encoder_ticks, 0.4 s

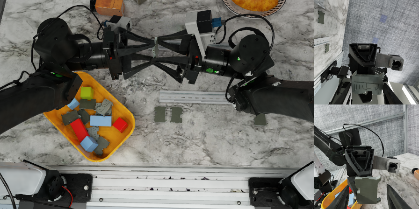R joints 31 99 38 73 -49 22, 286 21 218, 15 98 12, 96 -12 -24, 55. L joints -19 88 37 50 66 -104, 282 42 220, 8 -100 -2, 27 1 96, 46. Camera 7 -6 712, 30 6 -95, 2 -100 -5
2402,3179,2477,2881,1488,2303,55,1831,3047,2465,2611,2798,865,46

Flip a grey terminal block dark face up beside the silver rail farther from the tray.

2404,3179,2481,2868,1490,2294,22,1832,3047,2464,2611,2797,866,36
